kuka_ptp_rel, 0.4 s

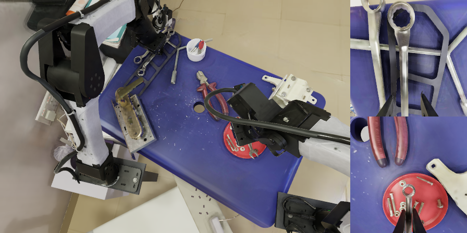R joints 53 90 58 -44 6 24, 203 -66 67, 22 13 -97, 47 -88 -1, 8. L joints -5 125 98 -55 5 18, 447 258 32, 13 -9 -99, -40 -92 3, 35. Camera 33 35 664, 27 16 -95, 20 -97 -10

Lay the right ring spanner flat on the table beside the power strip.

R: GRIP(0.0)
L: PTP_REL {A1 0.07, A2 -0.18, A3 -0.22, A4 -0.02, A5 -0.02, A6 0.01}
L: GRIP(35.7)
